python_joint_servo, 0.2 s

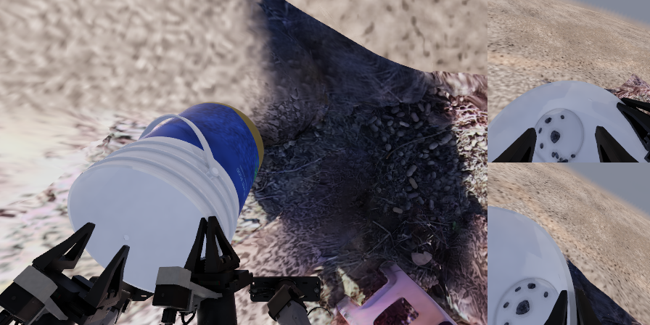R joints 49 68 89 -35 42 -17, 299 -56 451, 97 11 -20, 18 -88 44, 10. L joints -23 65 101 -49 9 -13, 283 89 483, 83 -50 -25, -45 -86 25, 60. Camera 428 -104 948, -7 -1 -100, 0 -100 1
right.servo_j([0.851, 1.189, 1.557, -0.610, 0.735, -0.301])
right.gripper.move(0.010)
left.servo_j([-0.398, 1.143, 1.760, -0.853, 0.151, -0.225])
left.gripper.move(0.060)

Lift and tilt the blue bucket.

right.servo_j([0.857, 1.179, 1.545, -0.599, 0.674, -0.322])
right.gripper.move(0.000)
left.gripper.move(0.061)
